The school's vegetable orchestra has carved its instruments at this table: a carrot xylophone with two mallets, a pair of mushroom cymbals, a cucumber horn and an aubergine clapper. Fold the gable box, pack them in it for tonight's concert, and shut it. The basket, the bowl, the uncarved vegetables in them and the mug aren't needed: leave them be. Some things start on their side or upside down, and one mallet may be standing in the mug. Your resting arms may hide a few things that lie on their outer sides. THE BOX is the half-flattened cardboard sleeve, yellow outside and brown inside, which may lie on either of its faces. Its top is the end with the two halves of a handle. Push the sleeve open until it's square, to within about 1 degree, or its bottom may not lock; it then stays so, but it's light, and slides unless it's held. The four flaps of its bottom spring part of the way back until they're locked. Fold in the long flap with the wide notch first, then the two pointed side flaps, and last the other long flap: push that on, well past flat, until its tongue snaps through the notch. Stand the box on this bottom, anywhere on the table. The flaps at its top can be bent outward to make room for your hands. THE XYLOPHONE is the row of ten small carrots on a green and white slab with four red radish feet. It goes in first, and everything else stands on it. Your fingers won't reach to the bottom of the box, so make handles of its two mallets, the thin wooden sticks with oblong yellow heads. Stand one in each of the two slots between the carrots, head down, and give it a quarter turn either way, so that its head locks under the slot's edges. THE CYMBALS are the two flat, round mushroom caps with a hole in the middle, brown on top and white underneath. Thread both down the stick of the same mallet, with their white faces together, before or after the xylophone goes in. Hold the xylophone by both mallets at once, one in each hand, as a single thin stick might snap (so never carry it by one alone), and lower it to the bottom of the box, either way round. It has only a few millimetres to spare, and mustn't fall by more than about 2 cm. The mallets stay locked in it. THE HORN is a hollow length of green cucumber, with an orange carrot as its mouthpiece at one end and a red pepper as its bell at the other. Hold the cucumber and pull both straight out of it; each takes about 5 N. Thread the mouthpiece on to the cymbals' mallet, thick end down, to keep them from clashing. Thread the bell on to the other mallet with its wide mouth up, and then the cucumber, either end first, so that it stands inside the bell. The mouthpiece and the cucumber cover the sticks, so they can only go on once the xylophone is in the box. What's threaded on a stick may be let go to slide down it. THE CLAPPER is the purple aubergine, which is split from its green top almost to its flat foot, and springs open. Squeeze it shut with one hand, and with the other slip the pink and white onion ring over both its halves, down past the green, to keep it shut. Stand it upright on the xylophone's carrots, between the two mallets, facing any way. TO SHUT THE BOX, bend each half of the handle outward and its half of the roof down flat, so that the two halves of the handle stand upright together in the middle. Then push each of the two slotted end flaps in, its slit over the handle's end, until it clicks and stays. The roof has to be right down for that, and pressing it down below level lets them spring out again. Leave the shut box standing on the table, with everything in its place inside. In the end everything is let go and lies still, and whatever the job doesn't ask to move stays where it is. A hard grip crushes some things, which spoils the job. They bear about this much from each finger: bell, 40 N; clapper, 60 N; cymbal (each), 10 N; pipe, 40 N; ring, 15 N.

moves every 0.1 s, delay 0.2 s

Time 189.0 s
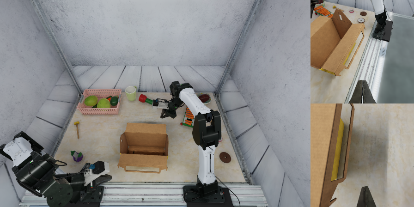C548 R511679381447584493499508600000 L457651291574561528537499407002

R522493509502518492500 L463505533504485513506
R522492509503519492500 L460507535503484515500
R522493509503519493500 L460506533501485515500
R522493509503519493500 L458507529498489514505
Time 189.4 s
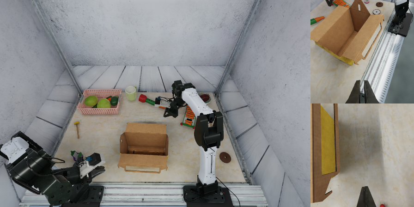C548 R516679384452588500516509598000 L448651301560568542552507415009

R521492510504519494500 L459508525497493514505
R521493510504519494500 L464507518495499513500
R517492507504514495500 L488503504496512509500
R513491506504510496500 L509500495498523504500
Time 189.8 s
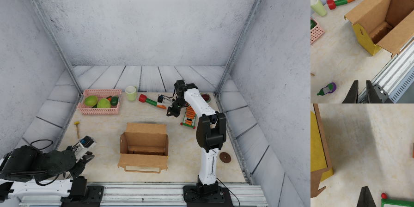C548 R521680386457590506533509594000 L429653314532576556578513439014

R514492506505511496500 L508497501499523501505
R517493508505514496500 L500498510497517501505
R520493509505517496500 L486498520496508501500
R517492509506514496500 L500500511497517500500
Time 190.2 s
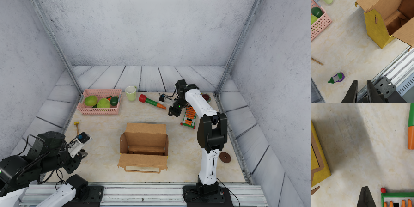C548 R524681388461592510542507591000 L422653318523581554581515443018

R517493509506515496500 L499500511498516498500
R518494510506516496500 L493498514499510497500
R520494511506518496500 L480497521498500497500
R518493510506515497500 L488499517499502497500
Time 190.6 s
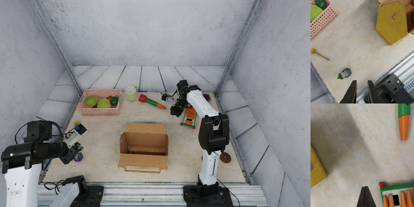C548 R527681389466593516553505585000 L415653323522585549578515439018

R518493510507516497511 L488499518500501496508
R518494511507517497511 L483497521501498495508
R520495512507518496508 L475495528501493495505
R517493511507515497500 L483496523502496495500
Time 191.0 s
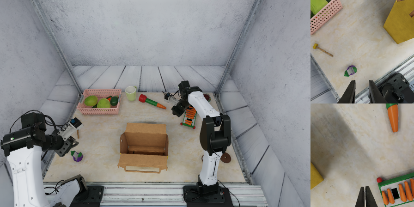C548 R531683391470593521564503577011 L408653329520587545581511443026

R518495511508516497510 L483497524503496494505
R519496511508517497510 L479496525505494494500
R521496513509519497506 L474494529506491494500
R518493513508515497500 L482496524505494494500
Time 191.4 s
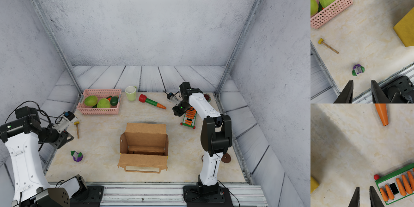C548 R535686393476594526574501567020 L399654337518588544586507450031

R518494513509516497511 L482496525507493494500
R518495514509517498510 L479494527508491493500
R520498513509519498505 L472494532509489492500
R518494512509515498500 L480494526508491493500
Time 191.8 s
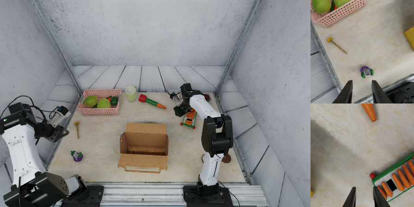C548 R539688395481593531582498557031 L390654344516587547590507458031

R519494514510516498511 L480498527508490494508
R520494515511518498511 L480501529509488494508
R521495515512519498505 L477503531509487494505
R523496516512521499511 L479514532506485493500
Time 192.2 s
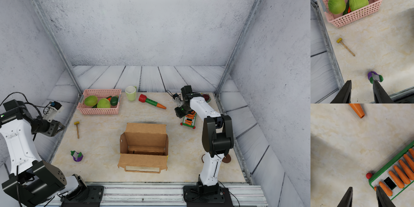C548 R542691397486593535589496545041 L382655351512584553595506468038

R524496518513522499511 L483525531504484493500
R523494518513521499505 L487529527501485493500
R522493517513520499510 L489534525499485495500
R521493517514520499510 L489535524498483496500
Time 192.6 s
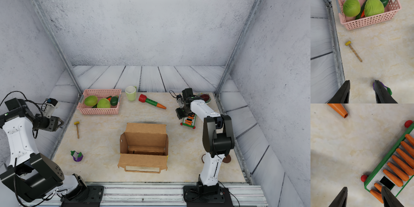C548 R547696399493591540596495529052 L376661359508582556598503482039

R522494517514521499506 L490541522497482497500
R519491515512516499500 L491530516498486497500
R519491516513516499511 L490530516499485498500
R520493516513517500511 L490532518500484499500
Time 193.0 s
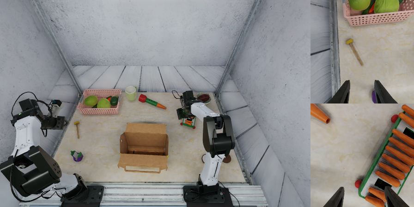C548 R551699401499589545599494513062 L374672365503585552600500496039

R522498515512519500505 L492541520498483498500
R519495513511516499500 L493533515498486498500
R519496514511516499510 L491532516500485499500
R520500513511517499510 L490532517501484500500
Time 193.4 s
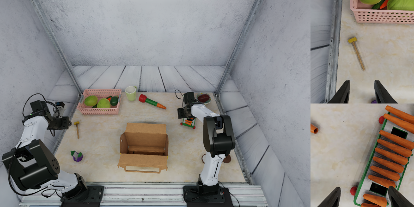C548 R554699403504586551600495500072 L372682370496587549600499509039

R522504513511518500506 L492539518501483499500
R520503511510516499500 L493533514500486499500
R519503511509515499511 L493527512502487499500
R517500511509514499510 L493521512503488500500
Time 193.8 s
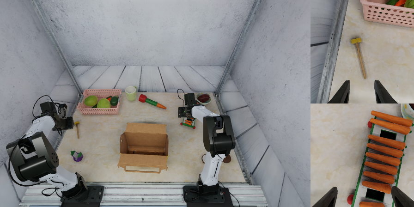C548 R558701405509583554599497488082 L371693374490588546598500522039

R517500510509513499505 L494522511502489500500
R516501508508512499500 L496523508501491499500
R516501507507510498500 L497519506501492499500
R514499507507509498500 L498516504501493499500
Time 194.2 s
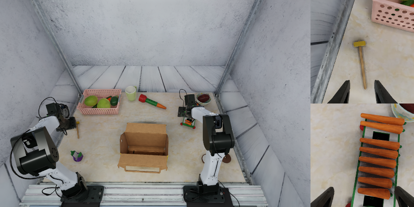C548 R560703407513581557598499479092 L369698378484587546595500531039

R513499506506509498500 L499515503501494499500
R513499506506508498500 L500516502500495499500
R513499505506508498500 L500517501500495499500
R514500505506508498500 L500517501500495499500
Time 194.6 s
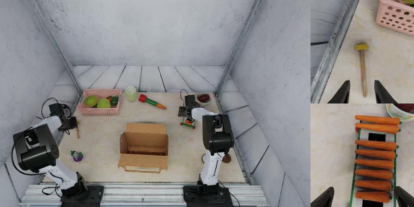C548 R561703408514580558597501475092 L368700380481586547593500537039

R513499504505507497500 L501514499500496499500
R512498504505506497500 L501511498
R511497503504506497500 L501509497
R510497503504505497500 L502509497
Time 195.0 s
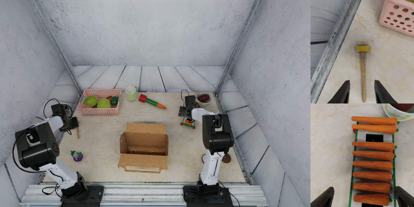C548 R562704408516580559596501473092 L368702381479586546592501540039

R510497503504505497500 L502509496
R510497503504505497500 L502510496
R509498502503504497500 L502508497
R506498502503503498500 L502505498
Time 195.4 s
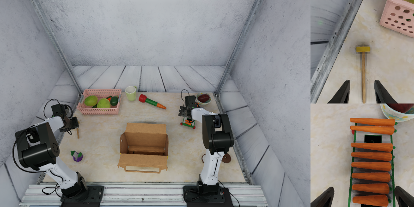C548 R562704409518578559596501471092 L368703380479586546591500540039

R503498501
hold
hold
R499498501
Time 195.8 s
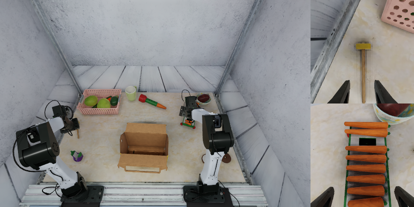C548 R564704409521577561595500468092 L368705380480587545591500541039

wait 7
R505510509500500501500
R510521517500502501500
R510520517
R507518517
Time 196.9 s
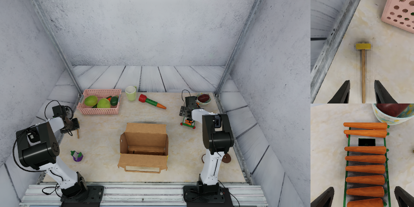C548 R566706410522577560594500467092 L368705380480587545591500541039

R503510517
R501506520503499501500
R501507517502498501500
R500505511
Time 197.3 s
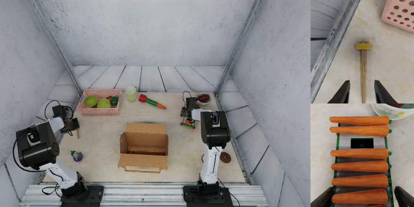C548 R568711414523577559594499465092 L368705380480587545591500541039

R500502508
R499500507
R499499506
R499500506
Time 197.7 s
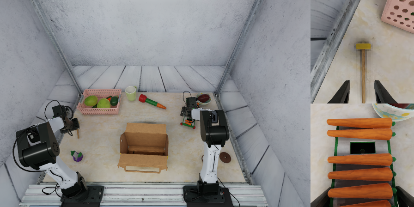C548 R568713415522577559594500465092 L368705380480587545591500541039

R499500506501498500460
R499500505501498500460
R499501503501499500460
R499501502501499500460
R499501502501499500460
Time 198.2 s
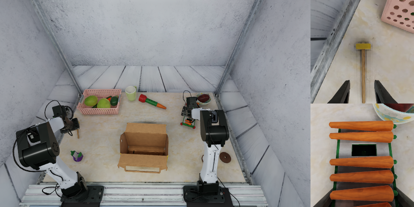C548 R568712416522577560594500466080 L368705380480587545591500541039

R499486502
R499471501
R493464497499496499490
R486458494499492499490
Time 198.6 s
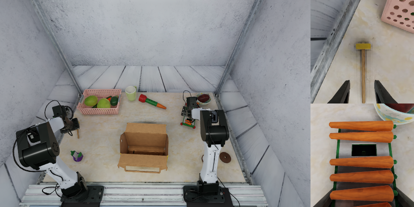C548 R568712416521578559594500467080 L368705380480587545591500541039

R476461487498485499490
R469463483499479499490
R462467481499475499490
R460474477498473499490
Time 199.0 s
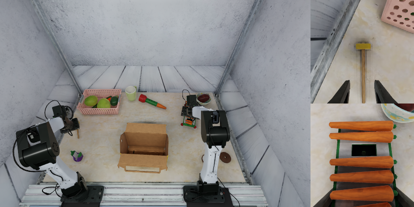C548 R564709413515581556597498477080 L368705380480587545591500541039

R460480474497472498490
R461482473497472499490
R461482472498471499490
R460480473499471500490
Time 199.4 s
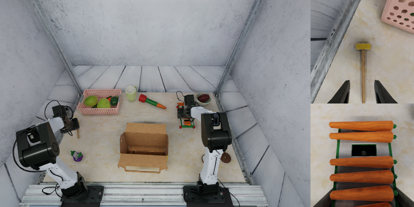C548 R553707407501585553600496504080 L368705380480587546591500541039

R460480473500471500490
R459480473501470501490
R458481473501470502490
R457482474501470503490
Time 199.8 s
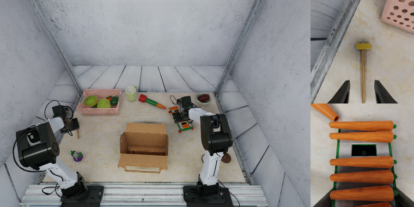C548 R542707401487587548595496532080 L368705380480587545591500541039

R456483478501470503490
R454484481501470504490
R453484485502470504490
R451484491502470505490
